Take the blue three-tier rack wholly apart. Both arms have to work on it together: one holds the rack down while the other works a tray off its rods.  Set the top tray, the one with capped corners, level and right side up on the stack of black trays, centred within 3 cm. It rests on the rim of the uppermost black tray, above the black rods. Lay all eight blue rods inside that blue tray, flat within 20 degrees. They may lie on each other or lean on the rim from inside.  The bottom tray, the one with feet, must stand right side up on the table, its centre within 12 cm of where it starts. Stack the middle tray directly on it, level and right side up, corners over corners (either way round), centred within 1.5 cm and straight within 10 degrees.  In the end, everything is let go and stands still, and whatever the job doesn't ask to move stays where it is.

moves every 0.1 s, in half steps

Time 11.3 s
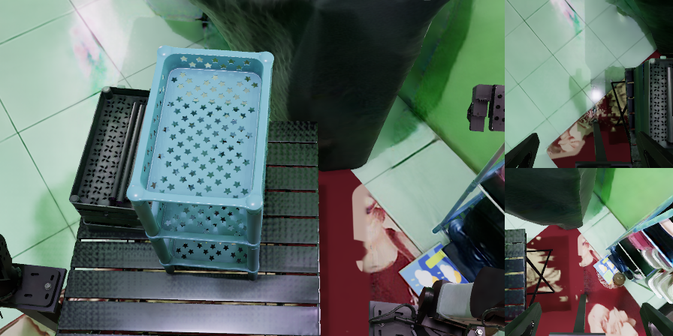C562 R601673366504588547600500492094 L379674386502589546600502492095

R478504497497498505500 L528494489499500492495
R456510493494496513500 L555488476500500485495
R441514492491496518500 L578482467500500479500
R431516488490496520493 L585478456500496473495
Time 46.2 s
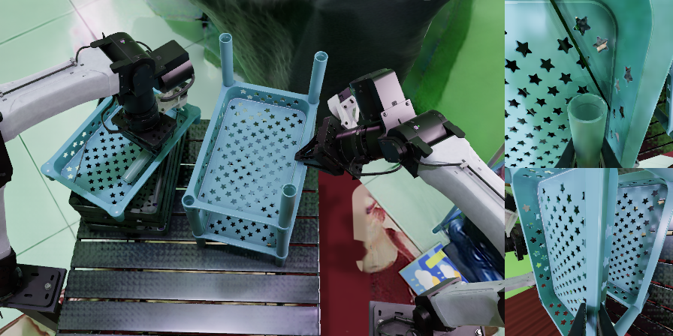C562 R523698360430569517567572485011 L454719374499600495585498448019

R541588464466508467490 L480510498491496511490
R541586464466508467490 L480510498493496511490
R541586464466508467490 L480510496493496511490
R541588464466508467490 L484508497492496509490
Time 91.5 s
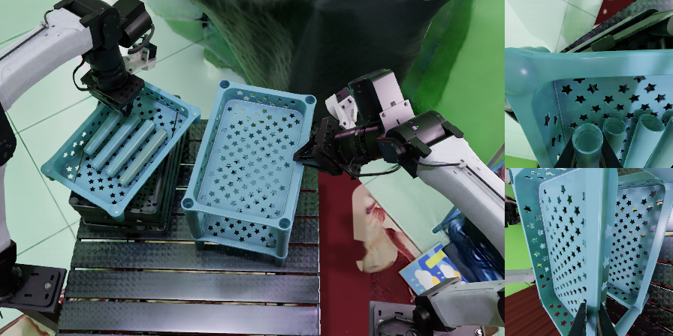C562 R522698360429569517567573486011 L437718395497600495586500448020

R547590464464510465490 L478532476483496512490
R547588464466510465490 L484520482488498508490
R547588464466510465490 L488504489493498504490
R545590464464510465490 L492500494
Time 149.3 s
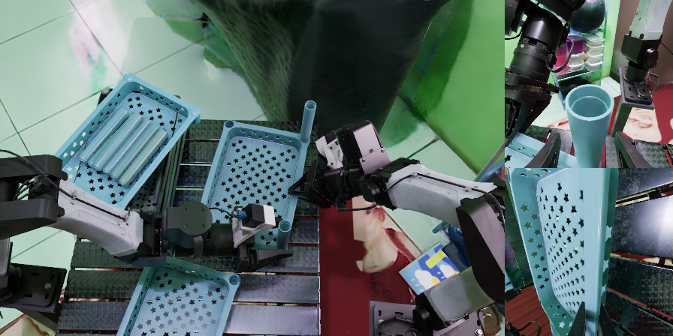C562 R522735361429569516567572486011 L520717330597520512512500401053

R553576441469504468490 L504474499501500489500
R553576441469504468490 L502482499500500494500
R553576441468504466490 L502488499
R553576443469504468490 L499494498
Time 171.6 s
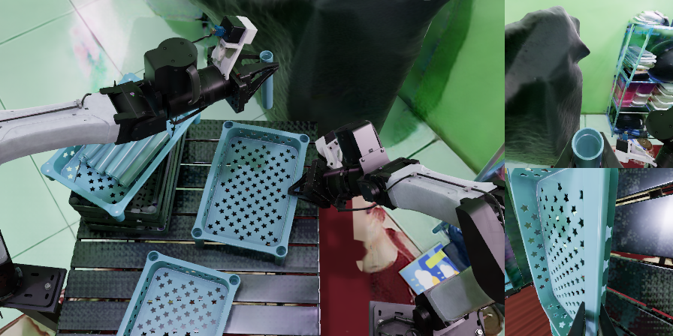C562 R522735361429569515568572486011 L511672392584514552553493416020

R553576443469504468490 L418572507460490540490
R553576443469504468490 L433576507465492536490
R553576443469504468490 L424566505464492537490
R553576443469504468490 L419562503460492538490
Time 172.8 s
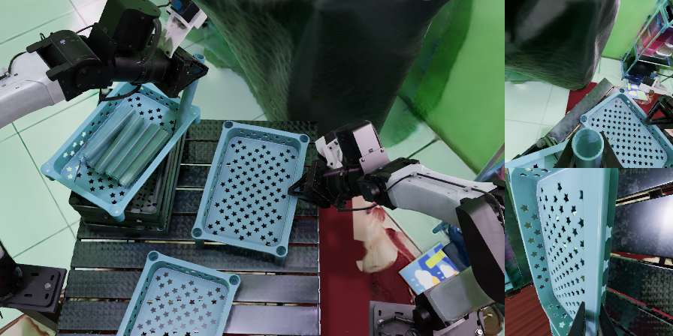C562 R522735361429569515568572486011 L479680394561564546568488428020

R553576443469504468490 L412552488459492536490
R553576443469504468490 L427550488464494531490
R553576443469504468490 L421560490461494536490
R553576443469504468490 L416578487455494542490
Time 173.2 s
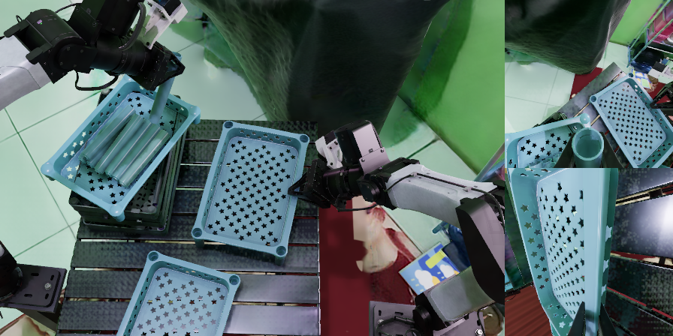C562 R522735361429569515568572486011 L468680394552575541572488432020

R553576443469504468490 L431574488461496536490
R553576443469504468490 L425582488457494537490
R553576443469504468490 L417588483452494541490
R553576443469504468490 L435574487458496534490
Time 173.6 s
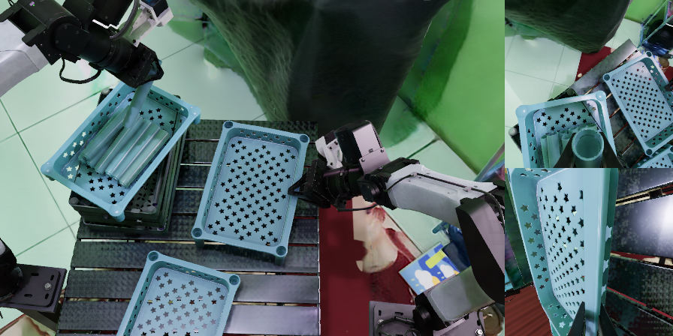C562 R522735361429569515568572486011 L458684394539586533576489436020

R553576443469504468490 L429580487457494537490
R553576443469504468490 L422586481454494540490
R553576443469504468490 L432574484460494534490
R553576443469504468490 L424580485459492536490
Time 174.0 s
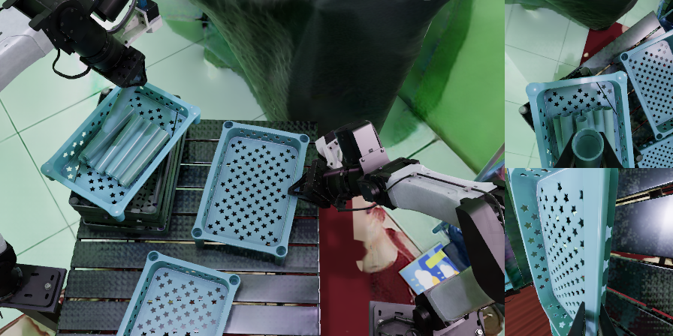C562 R522735361429569515568572486011 L450691394527594522579491440020

R553576443469504468490 L419582482456492539490
R553576443469504468490 L432572484460492534490
R553576443469504468490 L430580485459492536490
R553576443469504468490 L433582480459492536490
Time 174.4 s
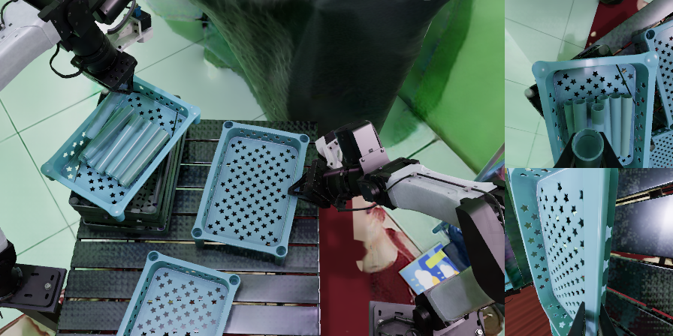C562 R522735361429569515568572486011 L443697394517598512582493443020

R553576443469504468490 L439576480460492534490
R553576443469504468490 L450576482464492531490
R553576443469504468490 L462570481469494527490
R553576443469504468490 L471566482472494524490
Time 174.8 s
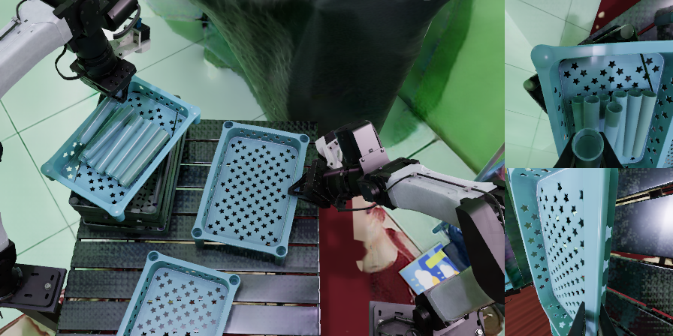C562 R522735361429569515568572486011 L438704394506600503584496446020

R553576443469504468490 L473562481472494524490
R553576443469504468490 L474562479471494522490
R553576443469504468490 L474560479473494521490
R553576443469504468490 L474556477474492519490
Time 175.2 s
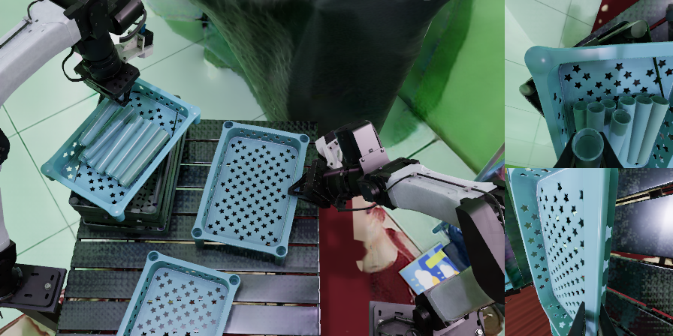C562 R522735361429569515568572486011 L438708395503600500584498446020

R553576443469504468490 L475554474474492519490
R553576443469504468490 L475558474473492521490
R553576443469504468490 L476554476474494519490
R553576443469504468490 L476550478476494518490
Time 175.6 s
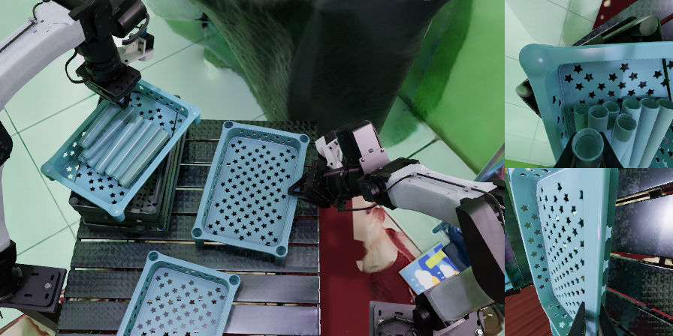C562 R522735361429569515568572486011 L437710395501600498585499447020

R553576443469504468490 L478542476478494516490
R553576443469504468490 L478540476478494516490
R553576443469504468490 L478540476478494516490
R553576443469504468490 L478540476478494516490
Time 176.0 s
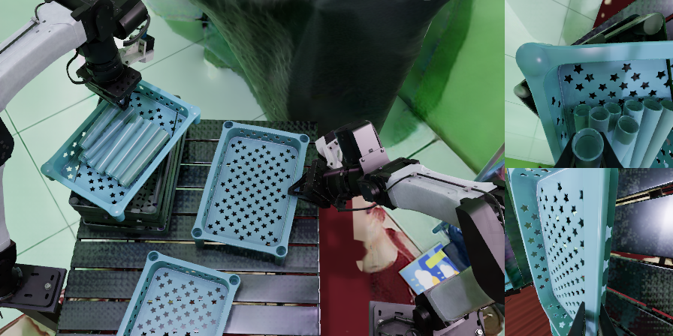C562 R522735361429569515568572486011 L437712395499600496585499447020

R553576443469504468490 L480534477480496515490
R553576443469504468490 L484520482485496511490
R553576443469504468490 L488506489493498504490
R553576443469504468490 L494498494
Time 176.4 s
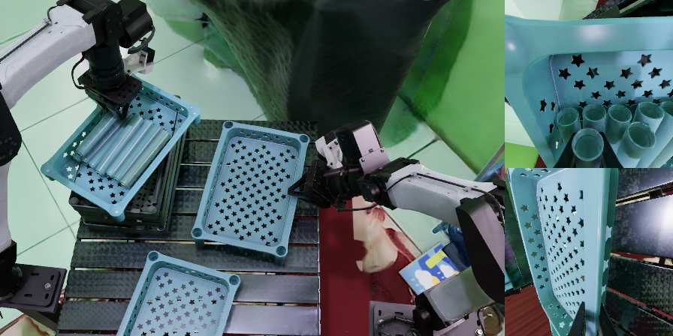C562 R522735361429569515568572486011 L435716392494599489586500449020

R553576443469504468490 L495496497
R553576443469504468490 L496496499
R553576443469504468490 L496496499
R553576443469504468490 L496494499
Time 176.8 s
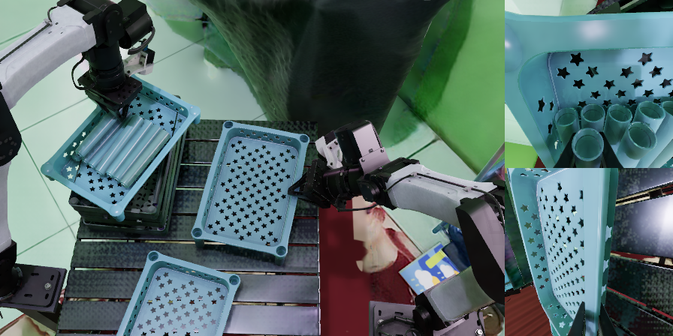C562 R522735361429569515568572486011 L435716392493599488586499449020

R553576443469504468490 L496494501
R553576443469504468490 L499492503
R553576443469504468490 L499492503
R553576443469504468490 L501494502
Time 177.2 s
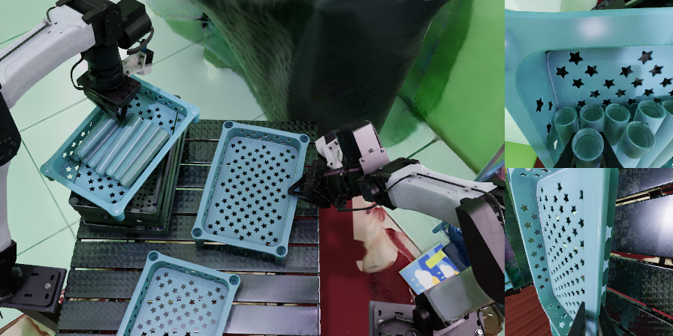C562 R522735361429569515568572486011 L434716392493599488586499449020

R553576443469504468490 L501494502
R553576443469504468490 L501494502
R553576443469504468490 L503496501
R553576443469504468490 L504496501
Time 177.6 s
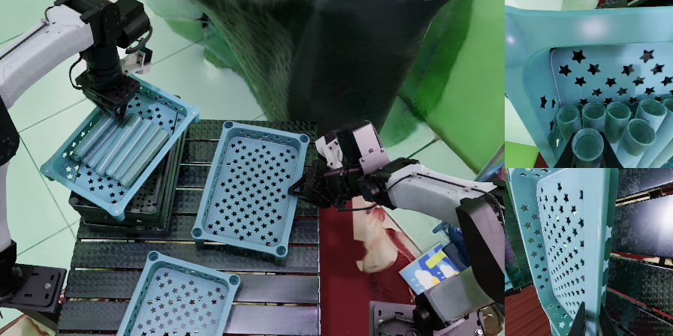C562 R522735361429569515568572486011 L434716392493599488586500449020

R553576443469504468490 L504498501
R553576443469504468490 L504498501
R553576443469504468490 L504498501
R553576443469504468490 L504498501
R539554458478502476490 L504498501500500500514
R525532473484502484490 L504496501500500500510
R517518482490500488490 L506466498508500493508
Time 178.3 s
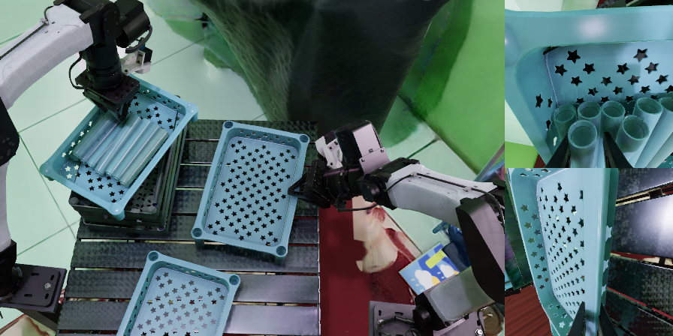C562 R522735361429569515568572486011 L434716392494599489586500449031

R510504491496498493490 L505438496519500488500
R504494494499498496490 L504422494523500486500
R504496492497498497540 L508432466519498488500
R502494493497498497540 L513458441510496491500
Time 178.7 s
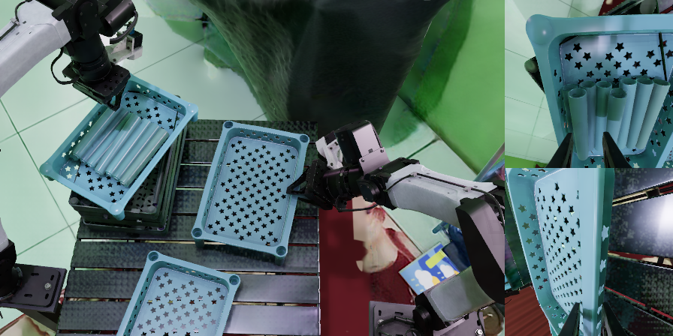C562 R523735361430570515568571486035 L434704389501600500586499449030

R501492496497498497540 L515486434501494497500
R498486501499498498526 L517504427497492499500
R497482503502498499519 L516510426497490497500
R494480506504498501507 L516514417497490497500
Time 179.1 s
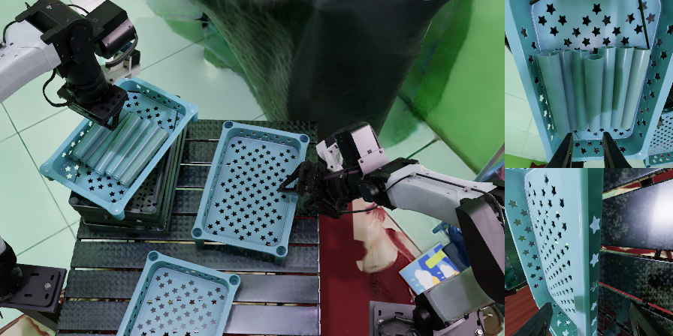C562 R523736359431572513570570484074 L435702376501600500587499450030

R492476509 L520506418498488494504
R491474511 L522504419500488494500
R491474511 L522508417498488494500
R489474512 L521510416496486495500
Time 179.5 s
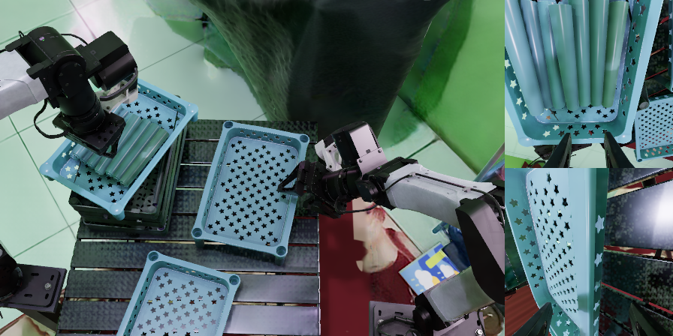C562 R522736359431572513570570485074 L437702362502600500588498452033

R490474509 L521510416496486495500
R491474511 L521510416494486496500
R511474507 L521510414495484497505
R530474503 L519510414495484497505
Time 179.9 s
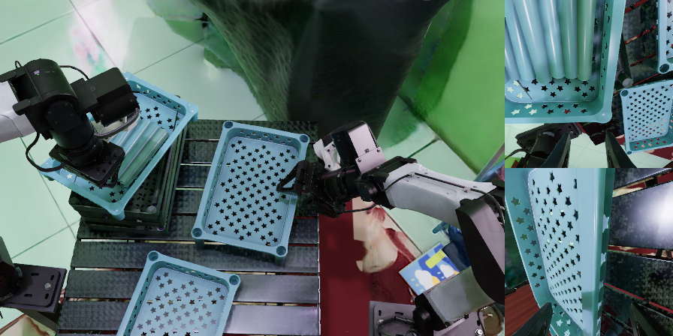C562 R522735359432572513570570485074 L439701347504600500589496454036

R546474498 L519512414495484497500
R556476492 L517514415495482497500
R559484481 L517518415495482497500
R555490474496494501500 L516520419495482497500
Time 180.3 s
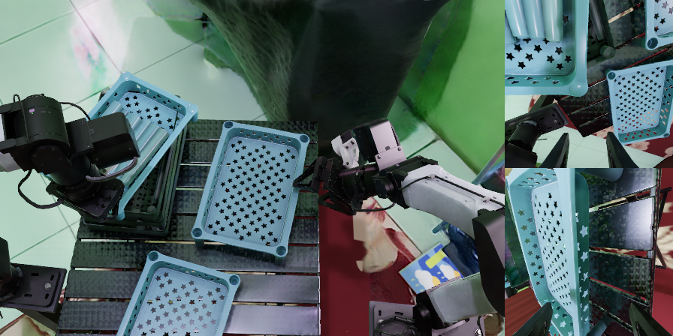C562 R531733360432572517570570484074 L441702332506600499590494456037

R554486472497492503500 L517530421495482497500
R552480471499492503500 L517538423495480497500
R548478472499492504500 L517542429495482497500
R540464473499492504500 L520552437497482497505
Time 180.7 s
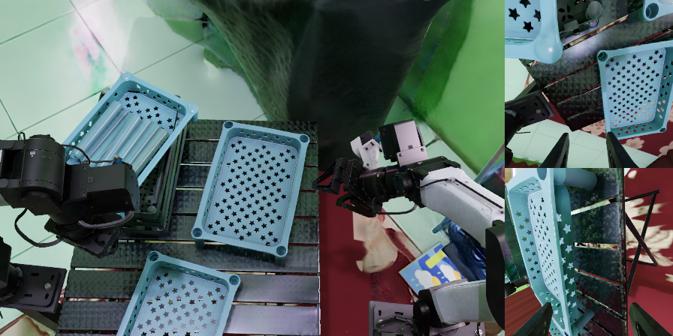C562 R539731359433572517570569484074 L442706321507600498591493459037

R533452473497492503500 L521560441497482497505
R528442474497492505500 L520564443499482496500
R524428482500492506500 L522568445498484494500
R524422484500492506500 L523570448498484494500
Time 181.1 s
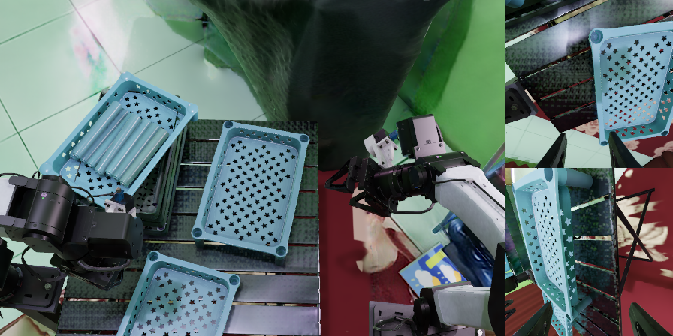C562 R545725357433572516571569484074 L443716310507600496593492464042

R522426483499492504500 L525570452500484494500
R515442481499494504500 L523552467500486494500
R507460481497494505500 L522548472501488496500
R500474481498494507500 L520548477501488497500
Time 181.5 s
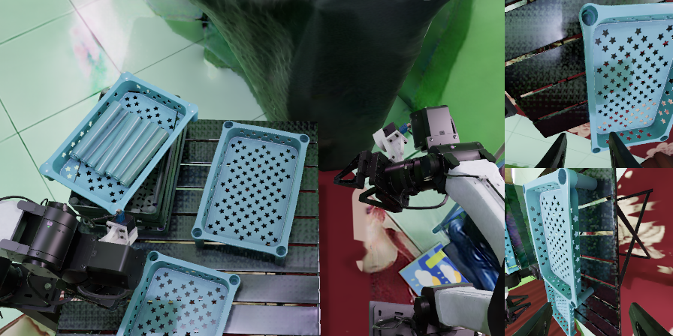C562 R548720356433573515571568485074 L444723304511599495594488468042

R499476490500496506500 L514550477502492499500
R496474495502496508500 L510548480503492501500
R497474497502498508500 L510540484503494501500
R497474499502498508500 L508536487503494501500
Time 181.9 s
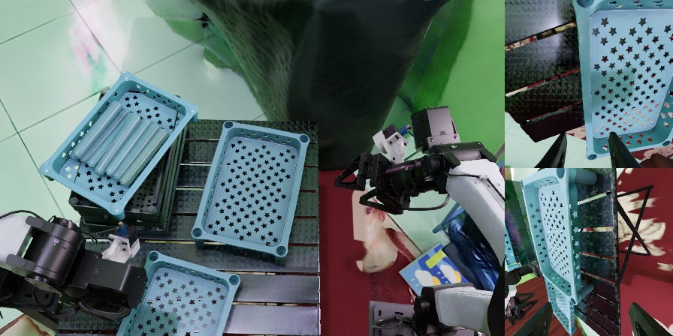C562 R548719355433573513571569485074 L445727300512599495595487470042

R498476501502498506500 L505534490503494503500
R498482501 L503534491503496503500
R497490499 L501534489503496503500
L499534492503496503500
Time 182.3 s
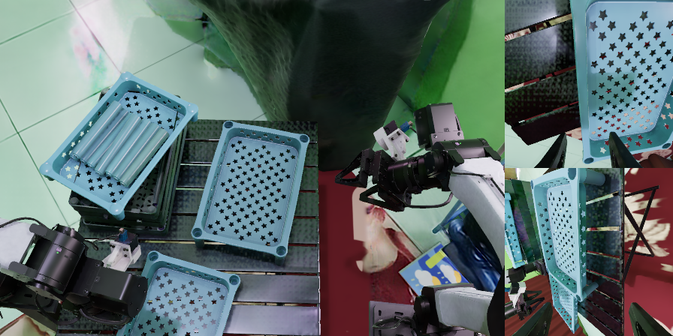C562 R547717355431571513570570486074 L446729298513599495595486471042

L500530494504498505500
L499526498504498505500
L498522501504498505500
L499520503504498505500
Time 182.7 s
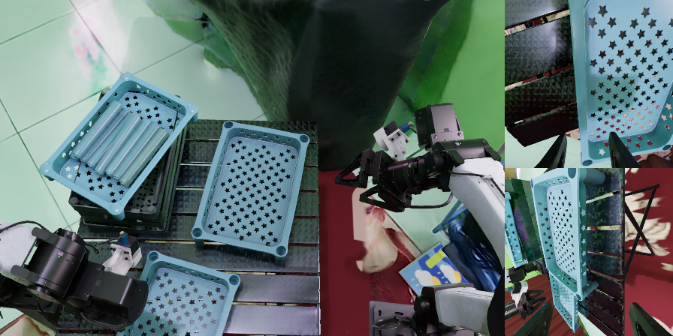C562 R547717355431571513569571486074 L447730297513599495595486472042

L497520503504498505500
L496520501504500505500
L496518501504500505500
L496510501
